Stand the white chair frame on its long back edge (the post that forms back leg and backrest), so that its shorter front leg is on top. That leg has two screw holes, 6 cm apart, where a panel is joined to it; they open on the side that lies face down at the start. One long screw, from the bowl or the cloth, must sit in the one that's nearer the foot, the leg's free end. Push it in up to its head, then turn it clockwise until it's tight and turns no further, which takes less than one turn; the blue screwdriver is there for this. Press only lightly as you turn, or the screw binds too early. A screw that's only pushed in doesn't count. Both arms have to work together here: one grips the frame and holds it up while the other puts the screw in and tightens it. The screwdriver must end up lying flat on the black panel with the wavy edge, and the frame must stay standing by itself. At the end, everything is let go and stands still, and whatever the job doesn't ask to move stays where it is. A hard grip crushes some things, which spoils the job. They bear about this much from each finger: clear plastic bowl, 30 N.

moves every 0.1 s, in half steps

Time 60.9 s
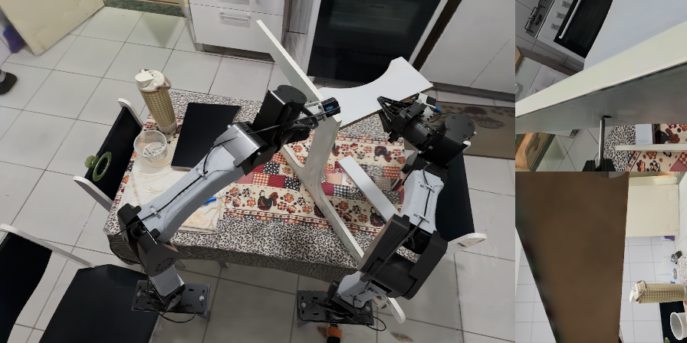C560 R576645383439496579494600501014 L528643375543542580539571441006

hold
hold
hold
L498494500
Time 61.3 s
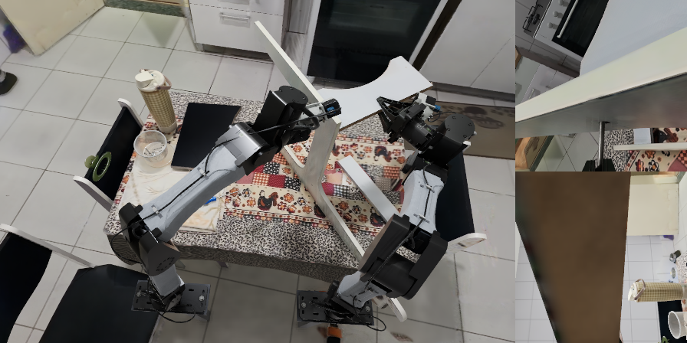C560 R576645383438496578495600501014 L528644375543543579539571441006

L498496500
L498496500
L498496500
L498496500
L498496500
L498496500
hold
L498496500
L498496500
L498496500
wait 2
L504496502
L510496505
L513498509
L517498511
L521500512
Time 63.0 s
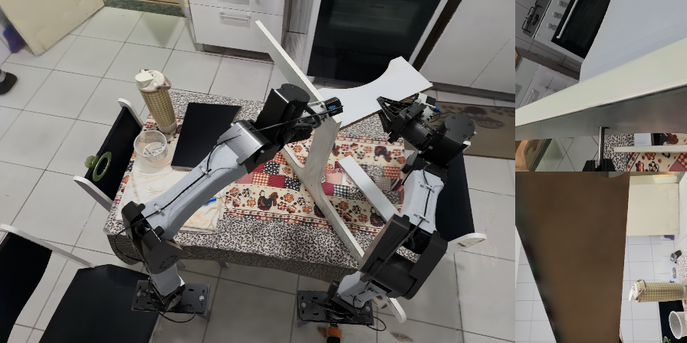C560 R576645383438496579494600501014 L529643376543543579538571441006

L521500512
L523500512
L523500512
L517500507
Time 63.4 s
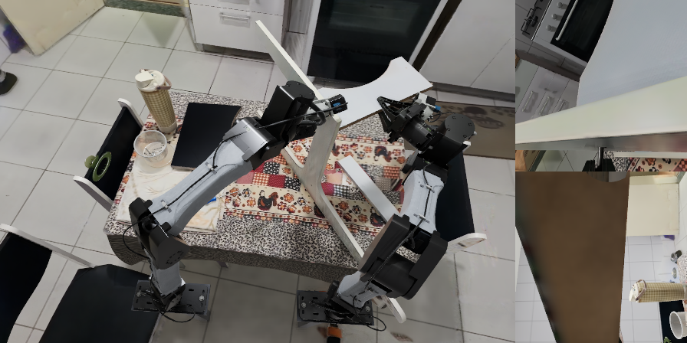C560 R576645383439496579494600501014 L532643378544543579538571440006

L512500503
L508502503
L510502501
L510502501
L508502501
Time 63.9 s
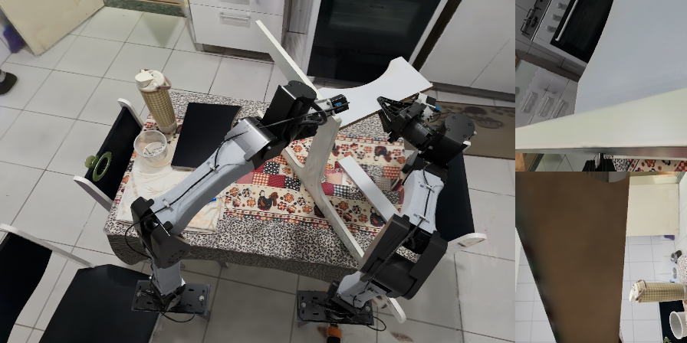C560 R576645383439496579494600501014 L532643378544543579538570440006

L506500502
L504500500
hold
hold
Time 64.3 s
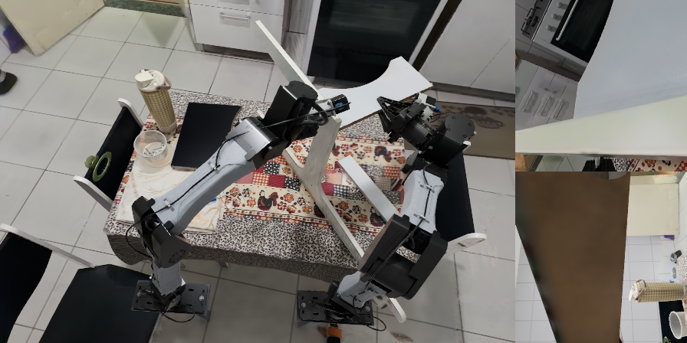C560 R576645383438496579494600501014 L533644378543543579538571441006

hold
L502500500500502500520
L502500500500502500520
L502504500498502502512
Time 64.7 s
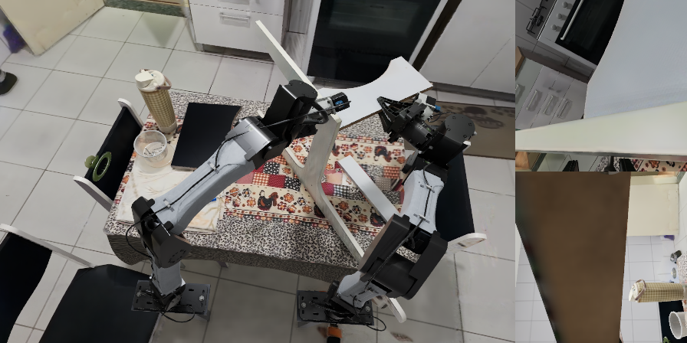C560 R576645383438496579494600501014 L532642378542542580540571442025

L504510498
L504510498
L504510498
L504510498
L504510498
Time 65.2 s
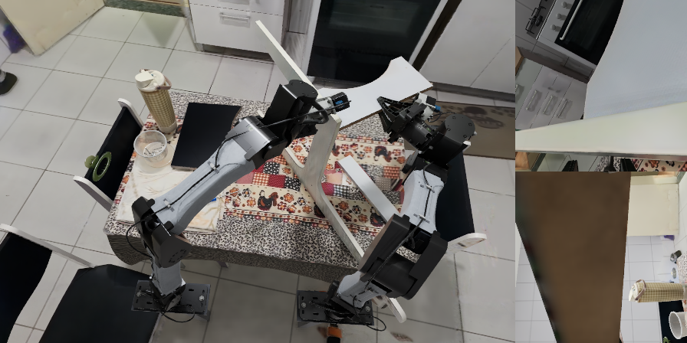C560 R576645383438496579494600501014 L532642378543542580539571442026

L491508491497508494500
L477508484497512486500
L475510482495512486500
L476502480494516477500
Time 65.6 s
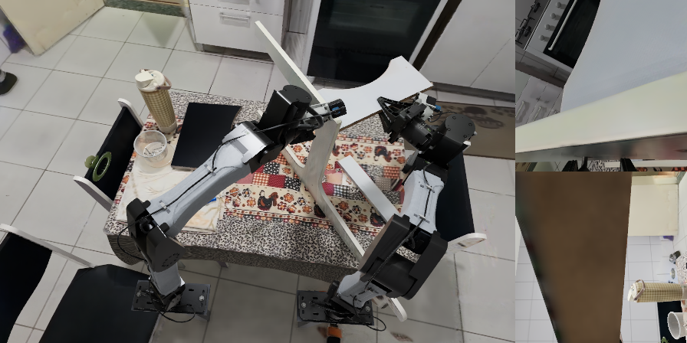C560 R576645383438496579495600502014 L534646376551542575538567437026

L467484489497514466500
L463482489495518457500
L461484485493520457500
L465486483491522457500
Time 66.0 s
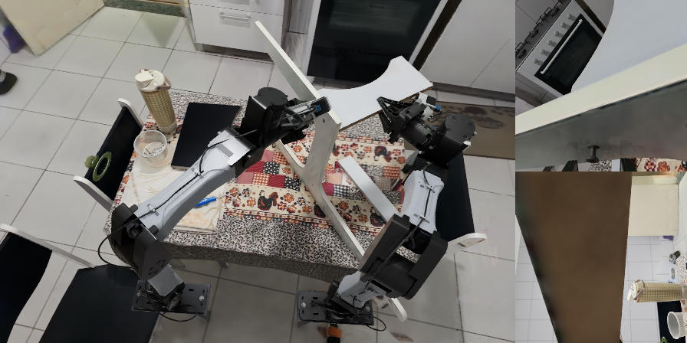C560 R576645383438496579495600502014 L532645376567530568544558431026

L468488479489524457500
L470490479490524455500
L470490479490524455500
L474492480487524459500
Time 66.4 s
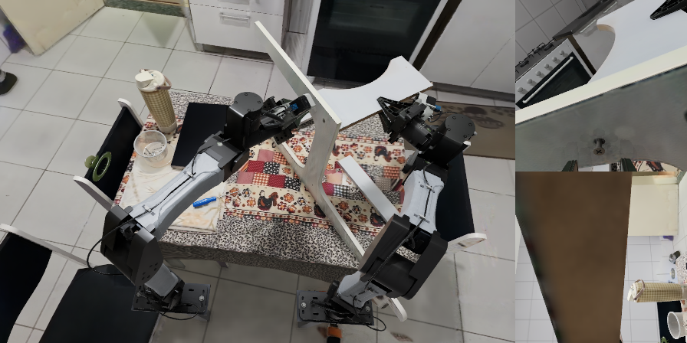C560 R576645383438496579495600502014 L530644376581513557547545424026

L477494482487522463500
L483494489490514475500
L488496495491506485500
L492500503493498493500
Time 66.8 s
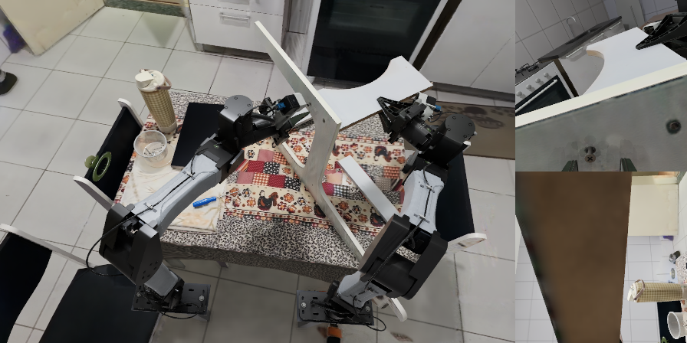C560 R576645383438496579495600502014 L531643374588503548544536417026

L493504511494494498500
L491506515496492500500
L489502515498492500500
L487494513500490498500
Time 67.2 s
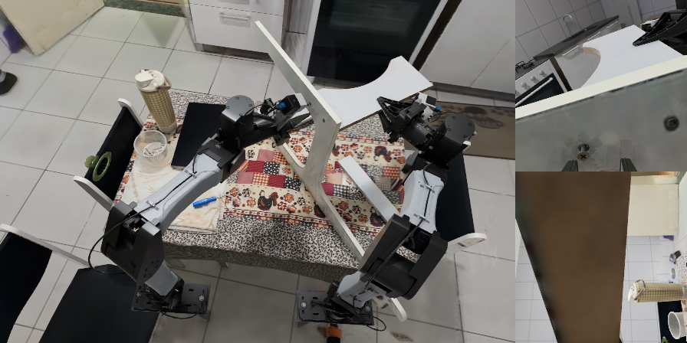C560 R576645383438496579495600501014 L531644374588505547543534416026

L487490511500490498500
L485492511500490498500
L483490513500490498500
L487492509502492498500
L487490509502492498500
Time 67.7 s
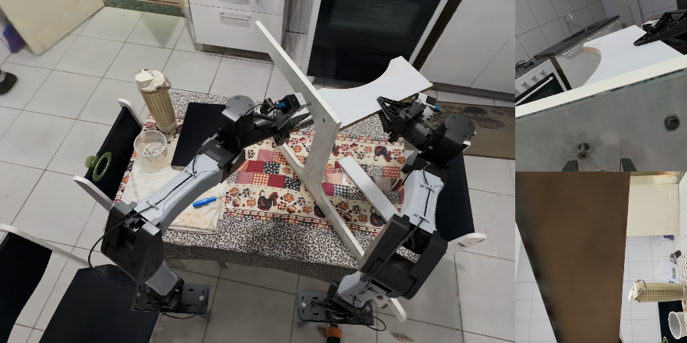C560 R576645383438496579495600501014 L531644374588505548544533416026

L489492507502494498500
L490492503
L492492501
L494494500
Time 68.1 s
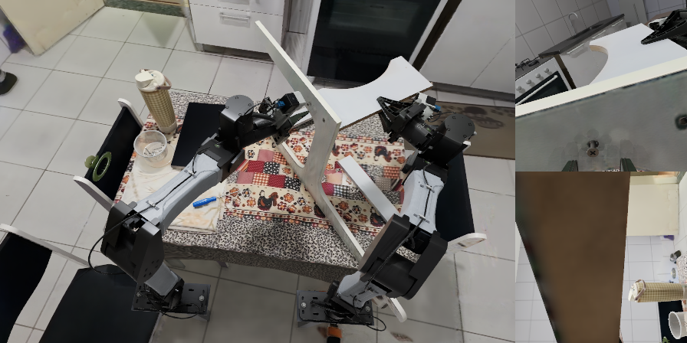C560 R576645383438496579494600501014 L530644375587504550546533418026

L496494498
L496496496
L496496496
L498496496
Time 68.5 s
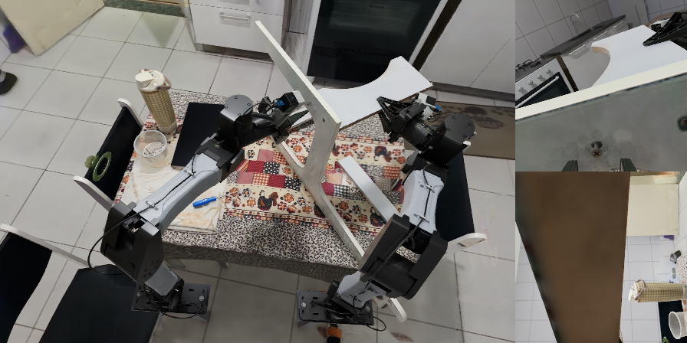C560 R576645383438496579494600501014 L530643375587503550546534418026

hold
L500504498
L500504498
L500504498
L500506498
L500506498
L502504500
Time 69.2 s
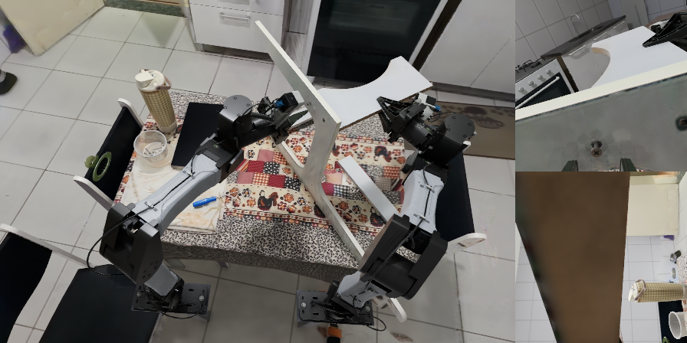C560 R576645383438496579494600501014 L530643375587503550546534418026

hold
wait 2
L502500500462500479500
L500500500421498455500
L500500500391498437500
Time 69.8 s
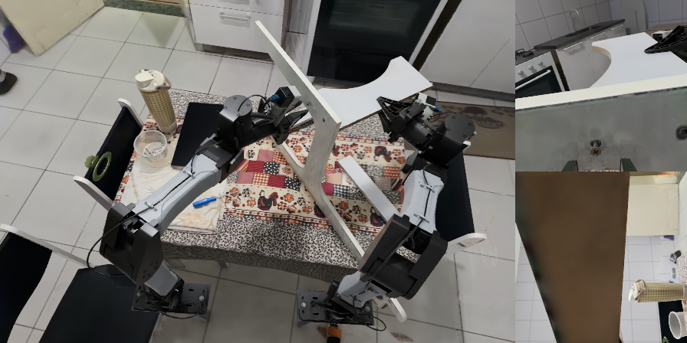C560 R576645383438496579494600501014 L530643375587503550549512414026

L500500500376498428500
L502500500368498423500
L502500500364498421500
L502500500362498420500
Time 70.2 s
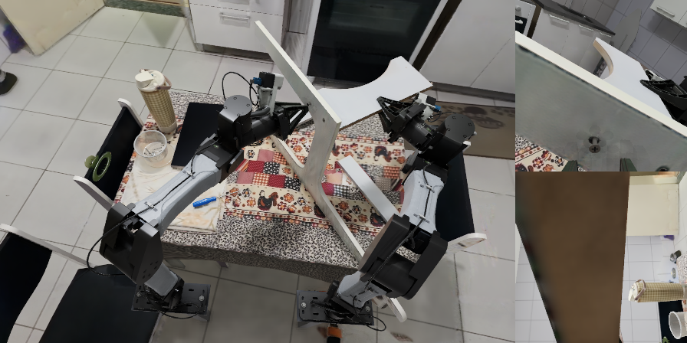C560 R576645383438496579494600501014 L530643375586503550542442430026

L502500500362498420500
L502500500362498420500
L502500500362498420500
L502500500360498418500
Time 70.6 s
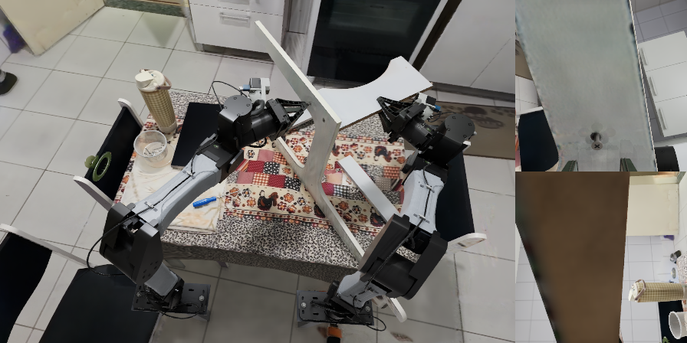C560 R576645383438496579494600501014 L530643375586503551511402486026

L502500500360498418500
L502500500400498442500
L500500500439500465500
L500500500469500483500
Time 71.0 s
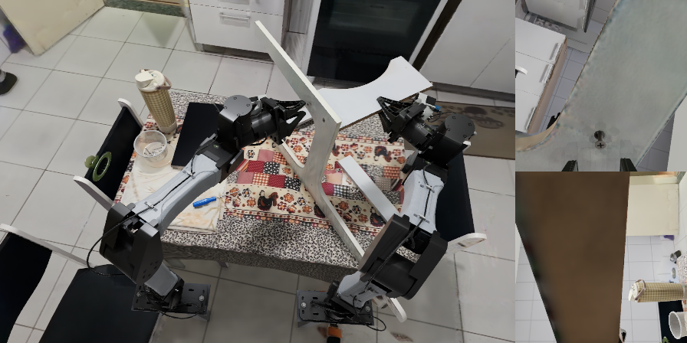C560 R576645383438496579494600501014 L530643375586503551483407533026

L502500500487500493500
L502500500494500498500
hold
hold
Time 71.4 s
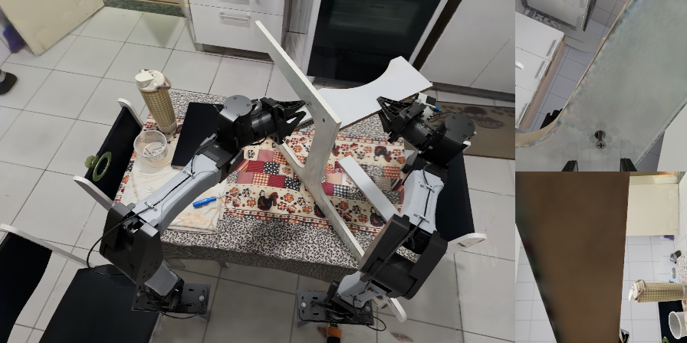C560 R576645383438496579494600501014 L530643375586503551481409537026

hold
L504500502
L507500507
L511500509
L515498513
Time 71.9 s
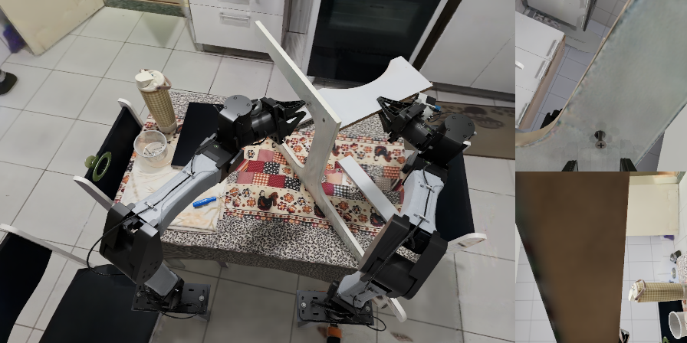C560 R576645383438496579494600501014 L530643375586503551481409537026

L519500516
L520508520
L517516517
L513516515
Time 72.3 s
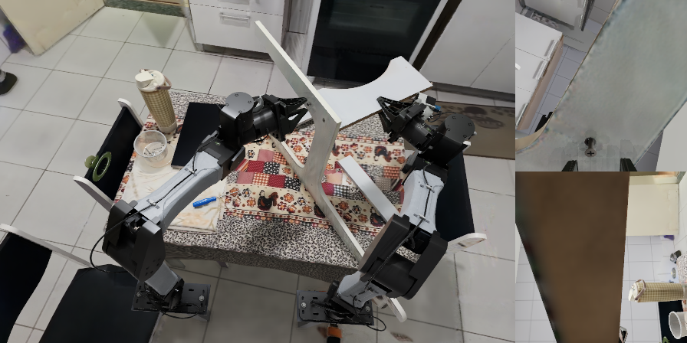C560 R576645383438496579494600501014 L530642377586502551480409537026

L511512511
L511510511
L511510511
L509510509
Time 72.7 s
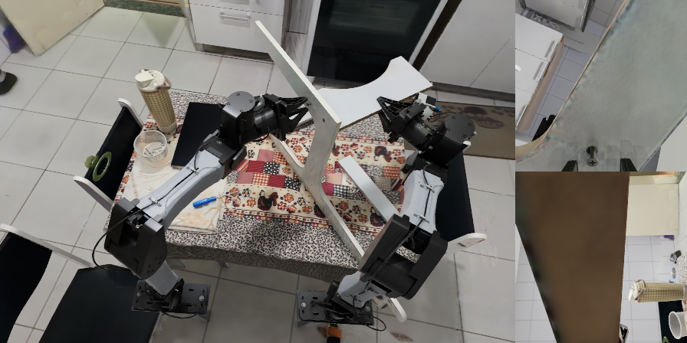C560 R576645383438496579494600501014 L531643378586503551481409537026

L506506504
L504500500
L502498498
hold
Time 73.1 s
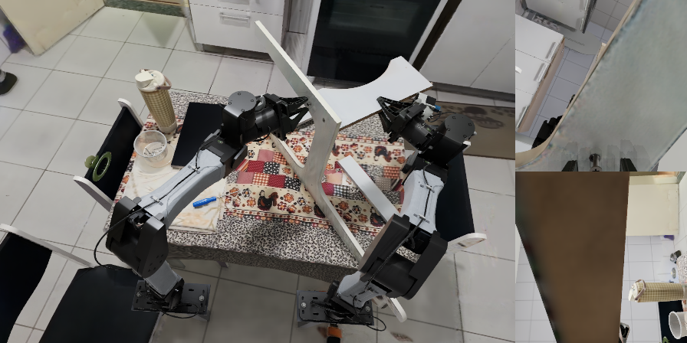C560 R576645383438496579494600501014 L531644379586503552481409537026

hold
hold
hold
L502500500500500500495
L502500500498500500495
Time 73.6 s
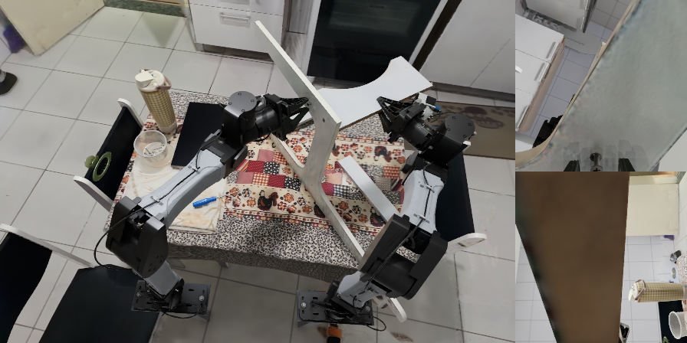C560 R576645383438496579494600501014 L532644378586503551481409537023

L500500500498500500490
L500500500500500500490
L500500500500500500491
L500500500500500500494
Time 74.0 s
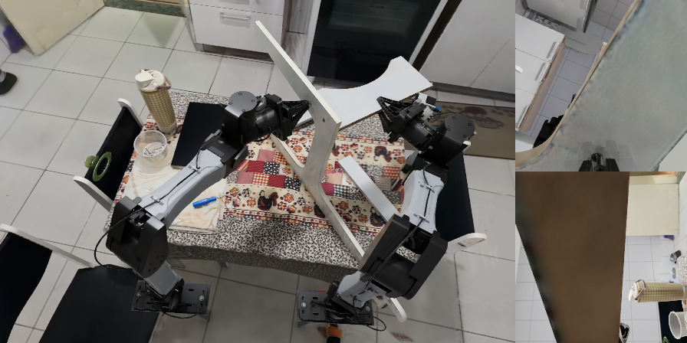C560 R576645383438496579494600501014 L532644378586503551481409537008

L500500500500500500495
L498498500500500500495
L498498500500500498495
L500498500500500498495
L500500500500500500495
L500500500500500500505
hold
L502500502
L504500504
L506500504
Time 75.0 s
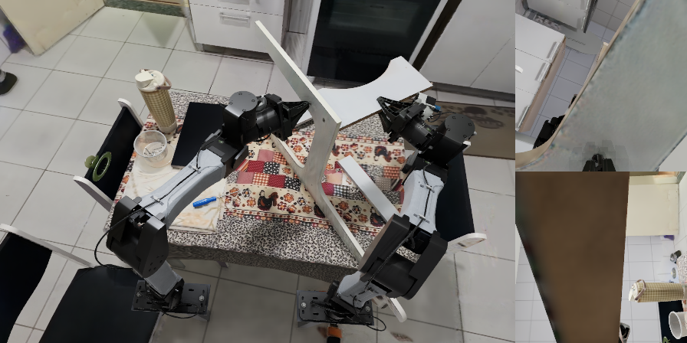C560 R576645383438496579494600501014 L532644378586503551481409537006

L507502507
L505502506538500523500
L506502504578500547500
L506504502611502565500
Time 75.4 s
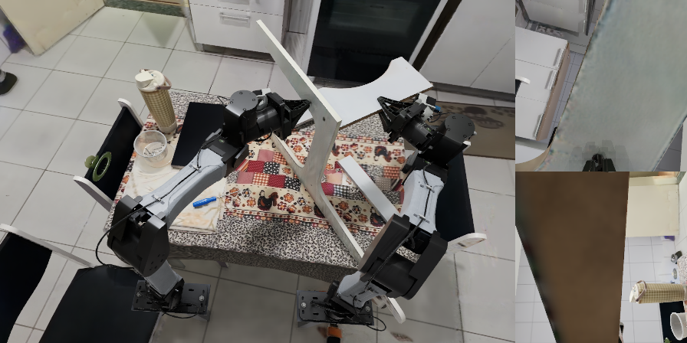C560 R576645383439496579494600500014 L532643379586503551492402519006

L506504502628502575500
L504504502636502579500
L504504502640500582500
L502504502644500584500
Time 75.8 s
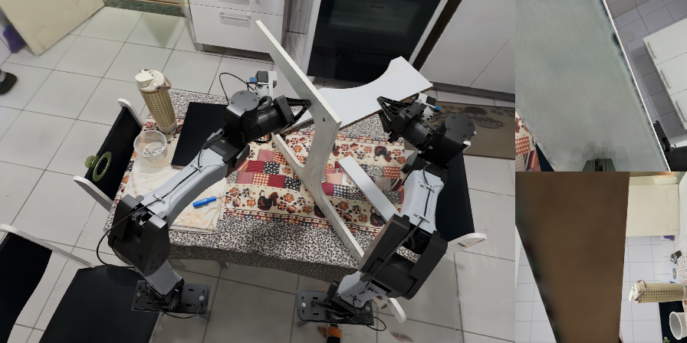C560 R576645383439496579494600501014 L533644379586503551528414457006

L500504502644500584500
L500502504646500584500
L500502502646500584500
L500502502645500586500
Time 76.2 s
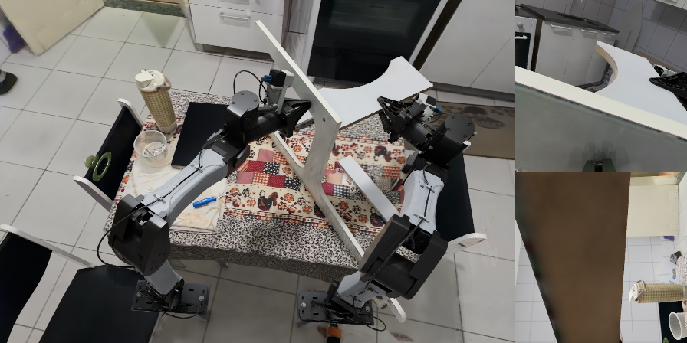C560 R576645383439496579494600501014 L533644379586503550549476416006

L500500500500500500500
L500500500500500500500
L500500500487500493500
hold
